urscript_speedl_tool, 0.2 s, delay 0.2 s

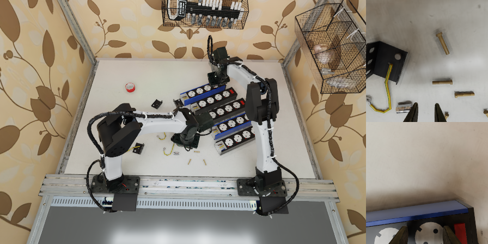R 165 825 714, -12 91 39, 96 0 29, 40. L 14 839 362, -1 100 10, 97 3 -24, 20. Camera 884, 0 87 50, 100 0 0

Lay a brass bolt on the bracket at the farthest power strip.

speedl(in_tool([0.000, 0.000, 0.000, 0.00, 0.00, 0.00]), a=5) # right
rq_move(148) # right
speedl(in_tool([-0.049, 0.030, 0.002, -0.01, -0.02, 0.15]), a=5) # left
rq_move(198) # left
